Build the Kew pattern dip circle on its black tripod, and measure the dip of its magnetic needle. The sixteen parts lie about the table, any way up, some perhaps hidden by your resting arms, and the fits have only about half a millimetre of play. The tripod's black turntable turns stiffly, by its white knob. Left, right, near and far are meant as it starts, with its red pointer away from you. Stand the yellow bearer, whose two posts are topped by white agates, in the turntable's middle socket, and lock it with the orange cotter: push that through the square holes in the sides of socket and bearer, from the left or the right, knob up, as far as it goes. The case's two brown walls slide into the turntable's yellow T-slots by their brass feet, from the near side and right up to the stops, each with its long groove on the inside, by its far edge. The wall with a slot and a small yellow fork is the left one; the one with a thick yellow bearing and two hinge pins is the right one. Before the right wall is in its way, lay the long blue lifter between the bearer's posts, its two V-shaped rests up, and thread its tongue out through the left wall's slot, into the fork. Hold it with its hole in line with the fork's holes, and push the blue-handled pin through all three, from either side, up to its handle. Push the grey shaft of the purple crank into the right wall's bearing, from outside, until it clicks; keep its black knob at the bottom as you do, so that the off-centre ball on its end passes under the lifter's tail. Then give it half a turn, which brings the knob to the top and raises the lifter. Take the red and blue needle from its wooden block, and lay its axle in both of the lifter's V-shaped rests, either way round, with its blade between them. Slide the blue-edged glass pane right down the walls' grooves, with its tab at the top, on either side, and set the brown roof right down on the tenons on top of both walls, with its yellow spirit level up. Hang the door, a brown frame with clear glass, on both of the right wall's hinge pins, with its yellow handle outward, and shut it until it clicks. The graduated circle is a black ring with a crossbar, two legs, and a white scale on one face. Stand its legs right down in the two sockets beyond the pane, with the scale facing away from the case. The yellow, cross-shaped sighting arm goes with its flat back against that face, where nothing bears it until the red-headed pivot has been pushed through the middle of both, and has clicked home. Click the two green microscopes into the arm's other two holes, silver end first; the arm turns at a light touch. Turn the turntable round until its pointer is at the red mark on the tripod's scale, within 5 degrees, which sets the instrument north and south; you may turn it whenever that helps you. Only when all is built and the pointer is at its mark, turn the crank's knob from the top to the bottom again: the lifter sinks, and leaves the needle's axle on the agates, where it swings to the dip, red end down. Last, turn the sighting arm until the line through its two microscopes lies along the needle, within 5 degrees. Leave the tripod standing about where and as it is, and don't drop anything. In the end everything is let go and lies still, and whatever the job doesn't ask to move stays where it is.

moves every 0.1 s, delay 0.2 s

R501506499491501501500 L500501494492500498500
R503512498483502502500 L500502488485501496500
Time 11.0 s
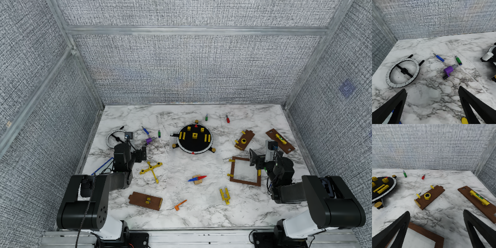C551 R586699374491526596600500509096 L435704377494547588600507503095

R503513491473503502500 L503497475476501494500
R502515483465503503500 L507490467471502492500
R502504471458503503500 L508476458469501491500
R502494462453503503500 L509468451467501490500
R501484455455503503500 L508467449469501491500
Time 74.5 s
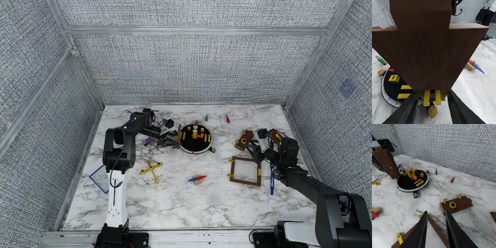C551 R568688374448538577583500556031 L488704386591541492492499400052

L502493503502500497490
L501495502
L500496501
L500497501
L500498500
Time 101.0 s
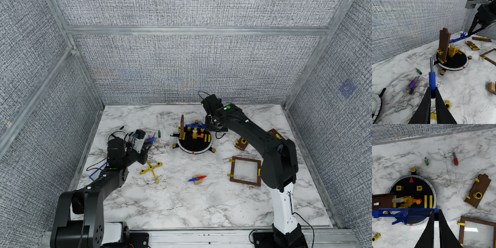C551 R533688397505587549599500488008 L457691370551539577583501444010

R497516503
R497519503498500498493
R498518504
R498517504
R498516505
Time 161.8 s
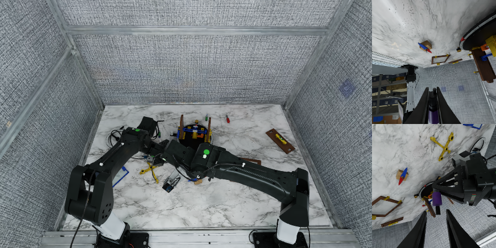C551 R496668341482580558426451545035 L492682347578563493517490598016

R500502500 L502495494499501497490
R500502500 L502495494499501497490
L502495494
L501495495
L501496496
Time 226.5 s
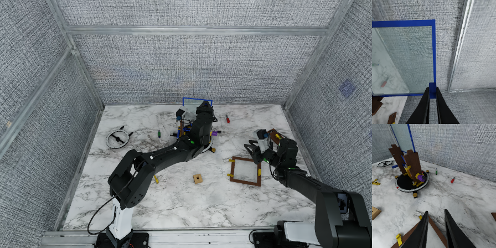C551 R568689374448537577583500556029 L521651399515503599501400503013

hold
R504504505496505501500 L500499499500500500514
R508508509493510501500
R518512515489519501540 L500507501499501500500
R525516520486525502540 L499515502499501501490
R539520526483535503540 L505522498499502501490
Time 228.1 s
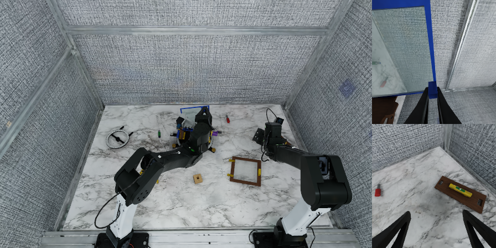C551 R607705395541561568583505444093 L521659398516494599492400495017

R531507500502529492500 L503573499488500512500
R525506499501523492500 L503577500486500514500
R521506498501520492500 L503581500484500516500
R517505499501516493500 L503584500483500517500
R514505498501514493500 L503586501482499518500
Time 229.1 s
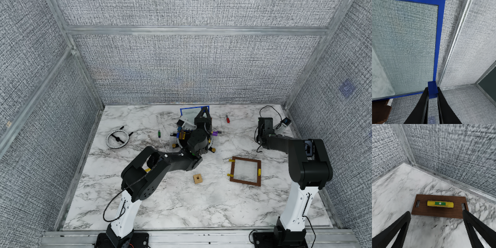C551 R620707398571551548554503416093 L521658398515482597482403484017

R505506496497504497500 L503597502476499522500
R505506496497504498500 L503591502477499521500
R504506497497504498500 L503586502479499520500
R504505497497503498500 L503587503479499521507
R503503498498502498500 L503587503479499521507
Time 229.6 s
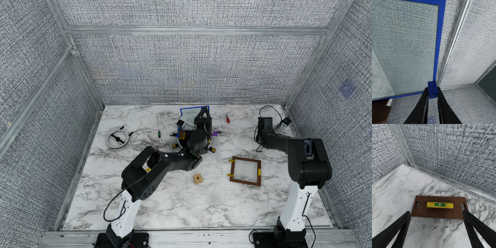C551 R621708398572551547553503415093 L521658398515481597482403484017

R501501498 L503586502479499520505
L503583502479499520500
L503583502479499520500
L503583502479499520500
L501576497480499519500
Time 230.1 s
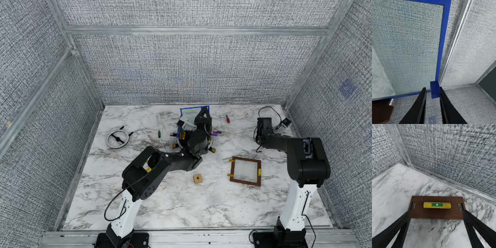C551 R622709397575550544551500414093 L521659398515481597482403484025

L500570492481499518500
L498570486481498517500
L498569481481498517500
L500570475482501525500
L503571469483505533500
L486562479485507546500
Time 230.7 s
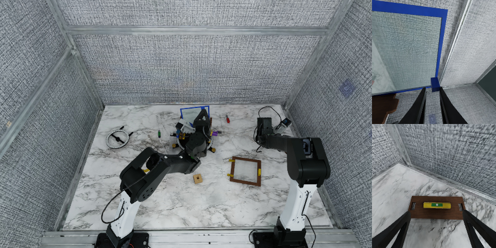C551 R622709397575550544551500414093 L520662394516484597484402487026

L468530492492510550500
L455506498498514552500
L448499500501517553500
L452507491502522555500
L458515483501526557500
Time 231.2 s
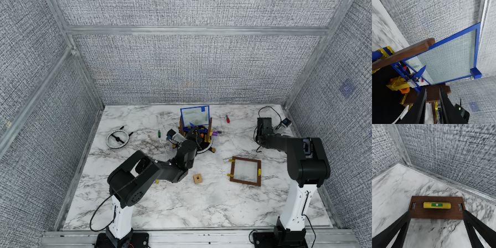C551 R622709397575550544551500414093 L507683389523512597537407503026

L458519476501530556500
L457518473503532554500
L458514470505532548500
L462514468506531543500
L470514468505529536500
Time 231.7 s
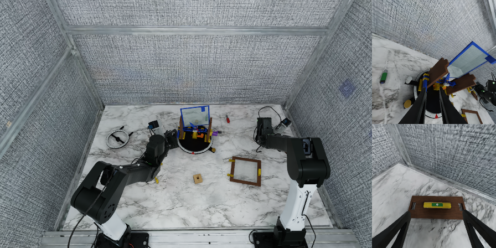C551 R622709397575550544551500414093 L482686384533528590583446486026

L476512469505527531500
L482511472505524525500
L486509473505522520500
L489509476504519516500
L492507478504517513500
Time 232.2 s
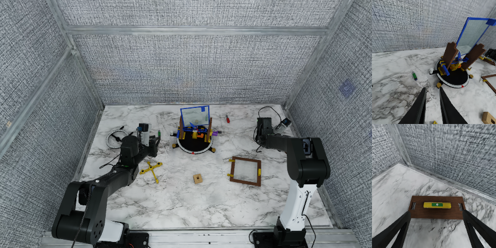C551 R622709397575550544551500414093 L464688376542536583591482462026

L495504482504514510500
L496502483504512508500
L497502488503509506500
L498503492502507505500
L501504494500505503500
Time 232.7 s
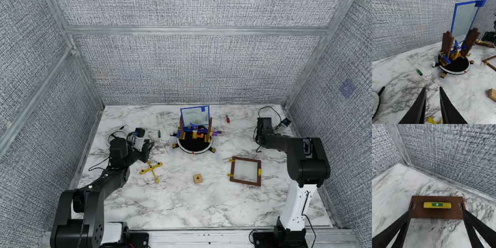C551 R622709397575550544551500414093 L457690372548538579586497449026

L503504495499504502500
L503504495499503501500
L503503496499503501500
L503503496498503500500
L503503496498503500500
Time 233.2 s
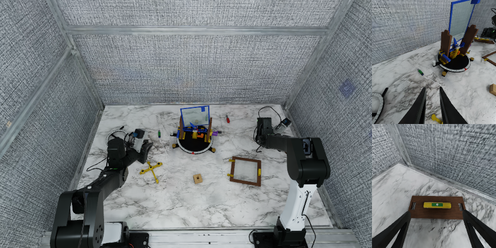C551 R622709397575550544551500414093 L457690371549538579585502447026

L502502496
L501501498
hold
hold
L500498501
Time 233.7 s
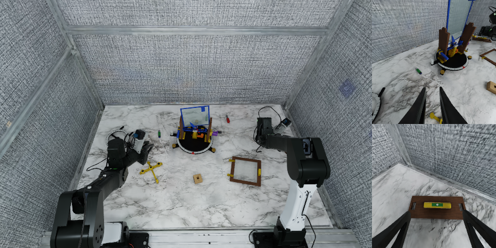C551 R622709397574550544551500414093 L457691370551539577583500445026

L500498501
L500498501
L500498501
L500498501
L500498501
L500498501
L500498501
L500497501
L500498501
L500498501
L500498501
L500498501
L500498501
L500498501
R508504502500502499500 L499498501
R516507504501503498500 L499498501
R520513505500504498500 L500498501
R520516503500503498500 L500498501
R517516503500502499500
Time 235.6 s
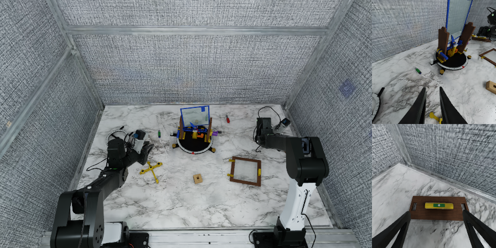C551 R622711398575550544551500414093 L457691370551540576583500444026

R513515504500500500500
R508512503
R505510500499500500500
R504505499
R505503499
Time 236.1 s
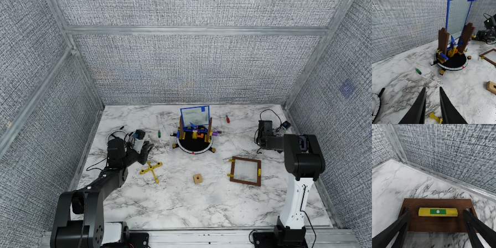C551 R626718400575550542550499413093 L457691370551539576583501444026

R505502499
R505502499
R505501499
R505501499
R505500499
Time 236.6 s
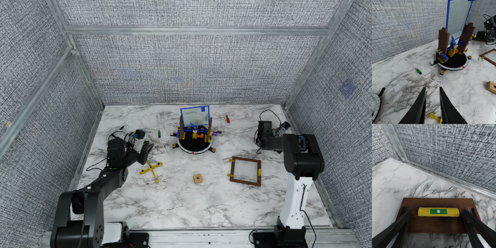C551 R626719400575550542550499413093 L457691370551539577583501444026

R505500498
R504500498
R503500499
R502500499
hold
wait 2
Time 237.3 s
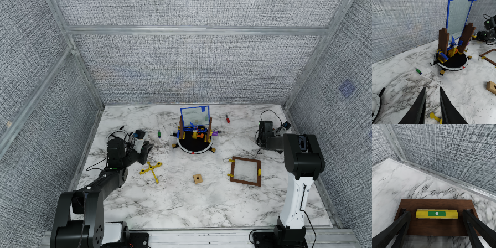C551 R627719400576550542549498413093 L457691370551539577583501444026

hold
R500500500500500500460 L503494510499494496500
R500500500500500500460 L506488520498488493500
R500495499500500500460 L511483526496481486514
R500490498500500500460 L514485527493476481514
R500485499500500500460 L521486528490469472508
R500481499500500500460 L527484531488464464500
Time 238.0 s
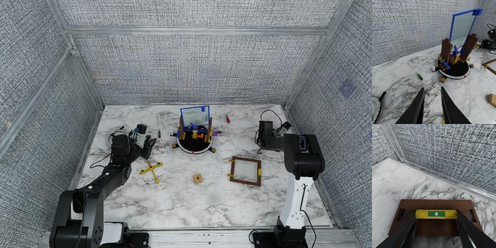C551 R627719400576550542549498413068 L461685375546535581588495452035

R499476498 L536478530490463457500
R499471497499500500490 L538475529493462452500
R490461503499495502490 L538477524495463449500
R481452509500489503490 L538479520497464447500
R464456504500475507490 L536482514498467446500
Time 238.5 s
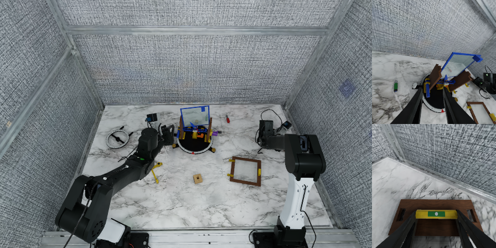C551 R627717399575552540549496413068 L483674384532527591587453483038

R451464496499464511490 L536483510500469445500
R437473487498454511490 L533487504501474449500
R430478486500448511490 L532491501502477452500
R431476486504445509490 L526497499501481460500
R434472485508444507490 L523500498501484465500
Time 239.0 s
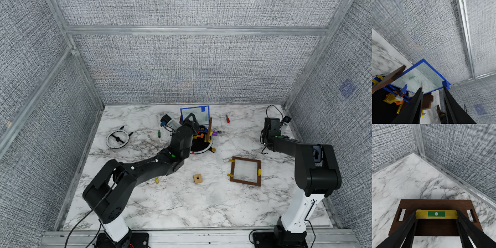C551 R616706396553561559574500433068 L506662388515511598543410503038

R432468483512444504490 L517505498500487472500
R431465480516444502490 L515509498499489477500
R433466478518448501490 L512512498499491483500
R437467477519451500490 L511514498498493486500
R446469479519458499490 L510516498498495490500
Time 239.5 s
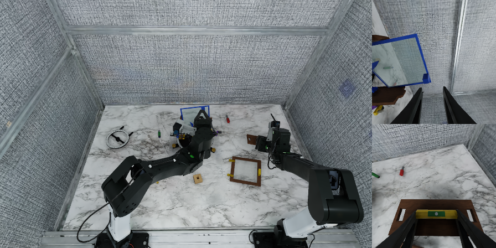C551 R593701386502561579599509490068 L517655387504502600501400502038

R453471479519464499490 L510516498498496492500
R461474481517470499490 L506518499497497497500
R467475482516475500490 L502520500496498500500
R472477485515479500490 L500520501496499502500
R476479486513482500490 L501520502496499504500
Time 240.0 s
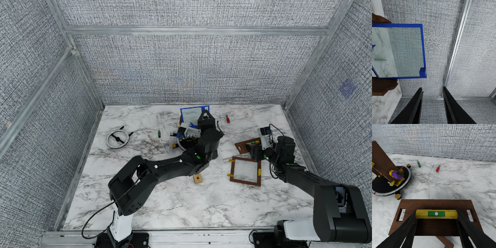C551 R576696378467549580594507535068 L520653386499500600486401500038

R480482487512484500490 L501520502495499504500
R482484488510486500490 L501520501495499505500
R486484493509489501490 L501520501496499505500
R489484498508492501490 L501519501496500505500
R492484499507494501490 L501516501497500504500
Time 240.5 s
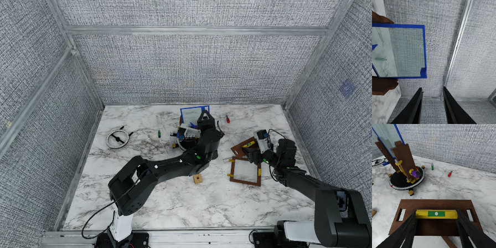C551 R570693374453543577586503551068 L520654386498501600485401500038

R493486499506495501490 L501512501497500503500
R494487499505496501490 L500508500
R495487500505496501490 L500505500
R495488500505497501490 L500503500
R495488500505497501490
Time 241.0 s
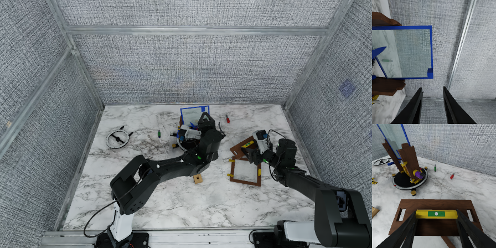C551 R569693374450541576584502554068 L520657386498504600488401503038

R496488500505497501490
R497490500504498501490
R498492500503499500490
R499495500
hold
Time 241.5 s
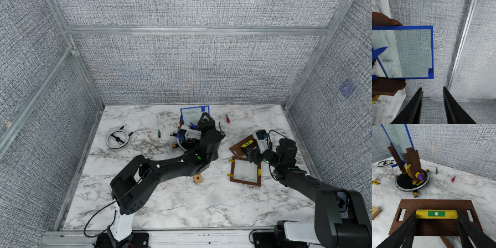C551 R568690374448538576583501556068 L520658386498504600488401504038

hold
hold
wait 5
R501501500
hold
hold
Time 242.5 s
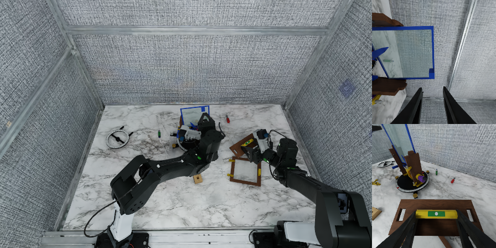C551 R568689374448537577583500556068 L520658386498504600488401504038

L498503510500499501500
L496507520499499502500
L497506525
L496498529500498500500
L498489526
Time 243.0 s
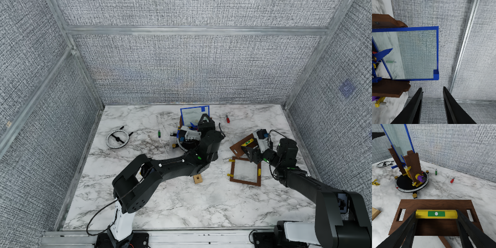C551 R568689374448537577583500556068 L520662388497506600490401506038

L502487522
L503487515502501498500
L504487510503501498500
L503488509502501498500
L502488509502501498500
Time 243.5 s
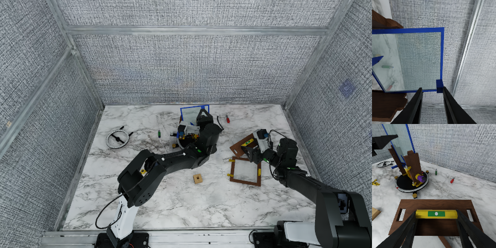C551 R568689374448537577583500556068 L519662396494506600490401505038

L502488508502501498500
L501488508502501498500
L501488508502501498500
L501488508
L501488508502501498500
L501488508
L501488508502501498500
L501488508502501498500
L503489504502501498500
L504490499502502498500
L504491497502501498500
L503491495502501498500
L502491494
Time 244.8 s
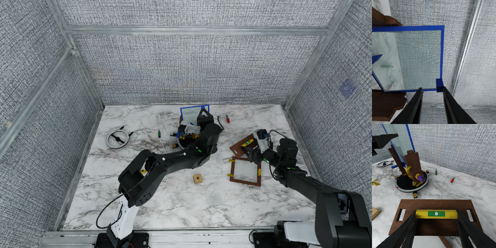C551 R568689374448537577583500556068 L519662396495505600490401505038

L501491493
L499489494
L500487494502501498500
L500485495503501498500
L499483496503500497500
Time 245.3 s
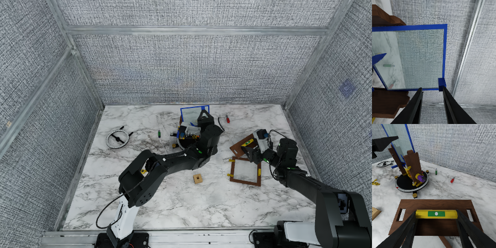C551 R568689374448537577583500556068 L520664395495506600490401506038

L499482496503500497500
L499481496503500497500
L499481496503500497500
L499482497503500497500
L498483498503500498500
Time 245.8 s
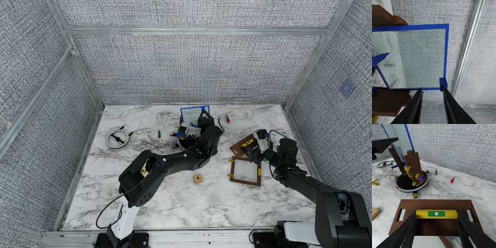C551 R568689374448537577583500556068 L520664395496506600490401506038

L498487499
L499493500
hold
hold
hold
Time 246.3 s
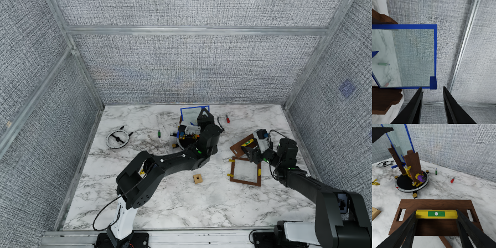C551 R568689374448537577583500556068 L520659394496503600488401503038

L499500502
L498499503
L498499503
L499499503
L500499502
L500499503
L500499503
L500499504
L500499504
L500499505
L500499505
L499499506
L499500506
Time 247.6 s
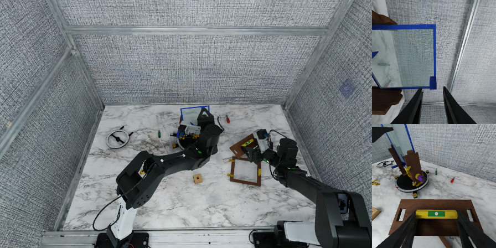C551 R568689374448537577583500556068 L520659394496503600488401503038

L499501508
L499501508
L500502509
L500504509
L501505509
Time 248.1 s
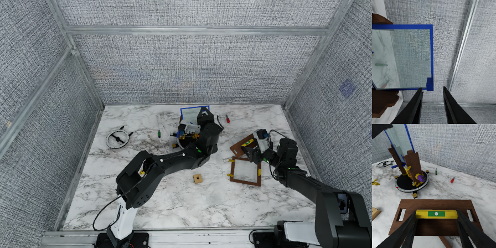C551 R568689374448537577583500556068 L519658394495502600487401502039

L502507509
L502509509
L502510509498501501500
L502511509497501502500
L502511509497501502500
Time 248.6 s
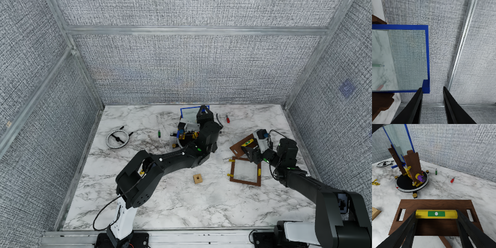C551 R568689374448537577583500556068 L519656395495501600486401501039

L502511509498501501500
L502512509
L502512509
L502511509
L502511509
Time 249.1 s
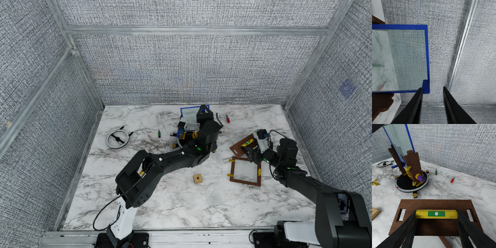C551 R568689374448537577583500556068 L519656396495502600487401501039

L502511509
L502511507
L503510504
L503507501
L502503500
hold
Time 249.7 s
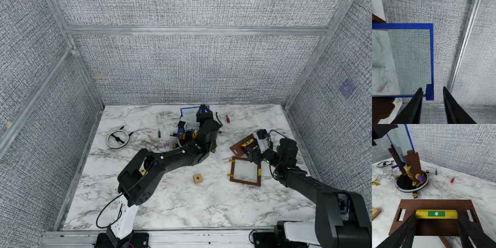C551 R568689374448537577583500556068 L519659398496503600487401502039

hold
hold
L500500499499500501461
L500500499499500501461
L500500499500500500483
